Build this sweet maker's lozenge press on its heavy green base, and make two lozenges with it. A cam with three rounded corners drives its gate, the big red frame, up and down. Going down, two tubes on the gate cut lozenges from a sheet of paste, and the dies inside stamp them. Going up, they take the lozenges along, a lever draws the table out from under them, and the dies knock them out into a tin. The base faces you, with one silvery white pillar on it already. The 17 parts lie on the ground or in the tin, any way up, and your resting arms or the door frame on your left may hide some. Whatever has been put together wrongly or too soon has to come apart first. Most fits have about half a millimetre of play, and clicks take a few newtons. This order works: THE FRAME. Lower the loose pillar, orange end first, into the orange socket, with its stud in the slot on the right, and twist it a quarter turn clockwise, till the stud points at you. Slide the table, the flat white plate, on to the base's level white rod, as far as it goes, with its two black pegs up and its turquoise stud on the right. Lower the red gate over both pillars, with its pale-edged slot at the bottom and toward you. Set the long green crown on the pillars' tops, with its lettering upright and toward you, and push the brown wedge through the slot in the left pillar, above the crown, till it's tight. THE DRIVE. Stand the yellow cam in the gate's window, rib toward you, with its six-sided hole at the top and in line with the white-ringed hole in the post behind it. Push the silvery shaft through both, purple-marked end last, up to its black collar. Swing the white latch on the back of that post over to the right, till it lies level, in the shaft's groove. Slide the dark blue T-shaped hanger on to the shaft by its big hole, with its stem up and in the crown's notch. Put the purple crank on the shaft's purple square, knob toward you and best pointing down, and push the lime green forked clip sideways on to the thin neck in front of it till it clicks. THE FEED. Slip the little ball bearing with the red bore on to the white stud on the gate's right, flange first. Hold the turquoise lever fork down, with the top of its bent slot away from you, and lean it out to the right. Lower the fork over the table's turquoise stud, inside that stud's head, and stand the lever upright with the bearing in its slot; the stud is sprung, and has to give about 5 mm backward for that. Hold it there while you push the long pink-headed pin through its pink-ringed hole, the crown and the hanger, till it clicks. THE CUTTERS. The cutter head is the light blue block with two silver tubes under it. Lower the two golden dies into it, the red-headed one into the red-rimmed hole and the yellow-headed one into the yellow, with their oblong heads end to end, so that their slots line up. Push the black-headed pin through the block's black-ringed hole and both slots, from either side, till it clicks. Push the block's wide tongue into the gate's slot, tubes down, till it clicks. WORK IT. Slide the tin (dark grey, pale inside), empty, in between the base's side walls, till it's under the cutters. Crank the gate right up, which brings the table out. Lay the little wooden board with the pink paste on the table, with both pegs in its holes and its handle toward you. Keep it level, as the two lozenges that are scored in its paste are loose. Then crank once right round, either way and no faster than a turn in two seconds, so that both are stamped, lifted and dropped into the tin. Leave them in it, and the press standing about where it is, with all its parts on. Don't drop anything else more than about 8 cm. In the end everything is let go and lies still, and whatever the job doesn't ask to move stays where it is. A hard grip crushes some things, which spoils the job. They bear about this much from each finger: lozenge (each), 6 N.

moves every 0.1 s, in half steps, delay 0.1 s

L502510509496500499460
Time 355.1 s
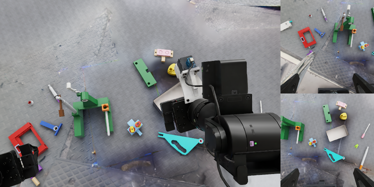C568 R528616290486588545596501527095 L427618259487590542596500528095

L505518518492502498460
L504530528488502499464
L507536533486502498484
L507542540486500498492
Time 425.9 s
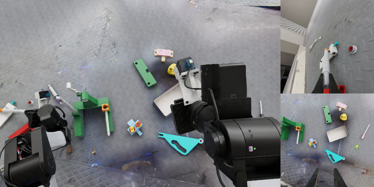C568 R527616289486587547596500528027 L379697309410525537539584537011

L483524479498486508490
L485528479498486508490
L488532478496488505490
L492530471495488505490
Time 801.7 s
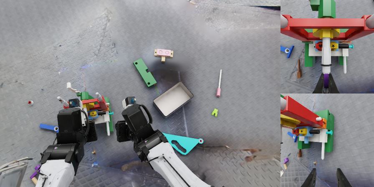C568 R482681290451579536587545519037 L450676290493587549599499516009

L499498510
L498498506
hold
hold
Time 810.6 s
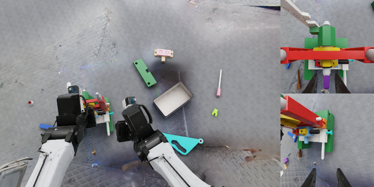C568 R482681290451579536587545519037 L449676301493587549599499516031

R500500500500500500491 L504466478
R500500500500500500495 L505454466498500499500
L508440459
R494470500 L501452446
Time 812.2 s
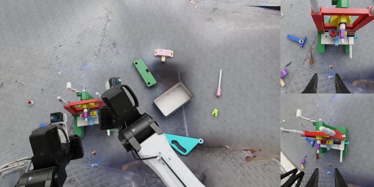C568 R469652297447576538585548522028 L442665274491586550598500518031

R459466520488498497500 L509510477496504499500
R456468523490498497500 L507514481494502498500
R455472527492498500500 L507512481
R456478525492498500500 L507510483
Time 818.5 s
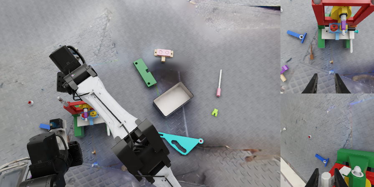C568 R433664324449582525586549514028 L443667271492587548599499516031

R534500505490492497500
R547502509485490496500
R556508508481488493500
R558518502476484505500
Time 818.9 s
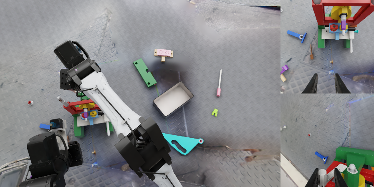C568 R436663325448583519585551514028 L443667271492587548599499516031

R565528500472482517500
R571538499474486526500
R573548500479492529500
R574558502485498529500
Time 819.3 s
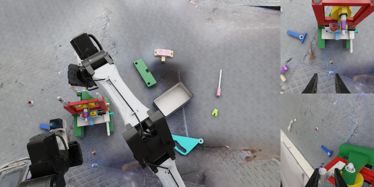C568 R439662326433574506574566516028 L443667271492587548599499516031

R574568502486500527500
R564580502484496512500
R554586499482492497500
R545588496483492487500
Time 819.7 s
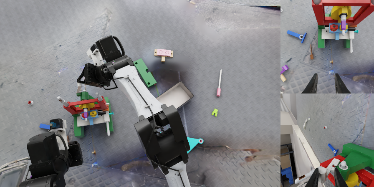C568 R446663327419559500558580514028 L443667271492587548599499516031

R541592493485496481500
R541598493487500480500
R543602494488504476500
R543606494488506476500
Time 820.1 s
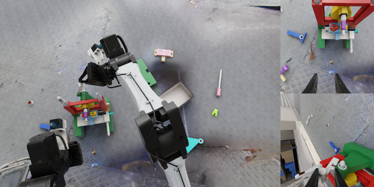C568 R446663327417555495554583517028 L443667271492587548599499516031

R543612494487506473500
R543612494487508473500
R544616492485508471500
R544620492484508470500
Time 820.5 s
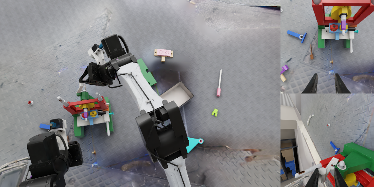C568 R447663328416553495552584518028 L443667271492587548599499516031

R544618492484508468500
R544618492484508468500
R542618491484510468500
R542618491484510468500
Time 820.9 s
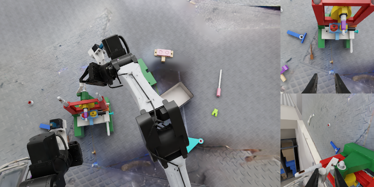C568 R447663328415553494551584518028 L443667271492587548599499516031

R542618491484510468500
R542618491485510466500
R542618491485510466500
R542618491485510466500
R542618491483510466500
R542618491483510466500
R542618491485510466500
R542616491485510466500
R542618491485510466500
R500500500500500500500
hold
R502504501
R507506506
R505504505
R499502502
R498504499500504492500
R498504499500506485500
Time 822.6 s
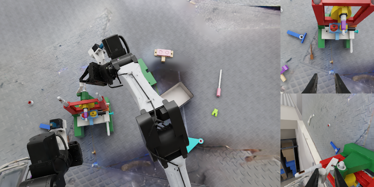C568 R447663328415553495551584518028 L443667271492587548599499516032

R498506499502508480500
R496508499502508478500
R497510495500508477500
R498510493501508475500
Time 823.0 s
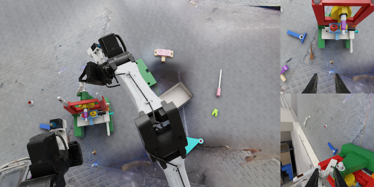C568 R446664328419559498558580517028 L443667271492587548599499516032

R500512494501508475500
R500512494501508475500
R499512496501508475500
R501514496501508475500
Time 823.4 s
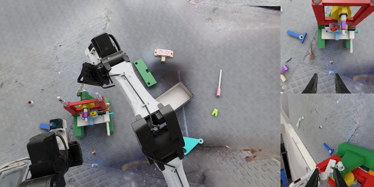C568 R445664328426568501567573516028 L443667271492587548599499516032

R502516494499508475500
R502518492499508475500
R502518492499508475500
R502516492499508475500
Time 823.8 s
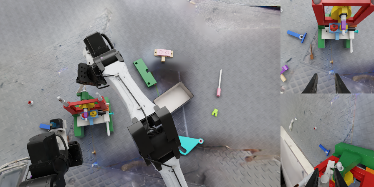C568 R444665328434575504574565515028 L443667271492587548599499516032

R506514493499506481500
R509514496498506487500
R516516496496504493500
R517516499
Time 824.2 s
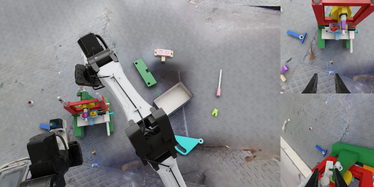C568 R444666327440580506579559513028 L443667271492587548599499516032

R519518499497500503500
R520520497496500507500
R521516498496500515500
R527506501497500518500
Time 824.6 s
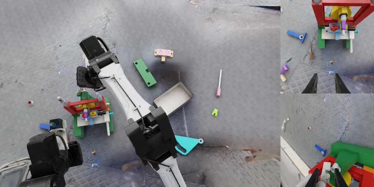C568 R444669326438578504578561513028 L443667271492587548599499516032

R532504503498500520500
R532502505498500520500
R530504504498502520500
R528504504499502518500
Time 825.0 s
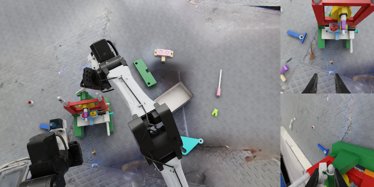C568 R446672327430571501571570511028 L443667271492587548599499516032

R526504503500500515500
R528506504497498510500
R529510502496496505500
R531516501494494500500
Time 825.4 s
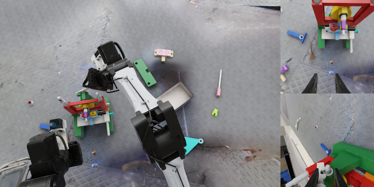C568 R448673327424565500565575510028 L443667271492587548599499516032

R529524500494492498500
R529530500493494496500
R531536501495496496500
R531538501495498495500
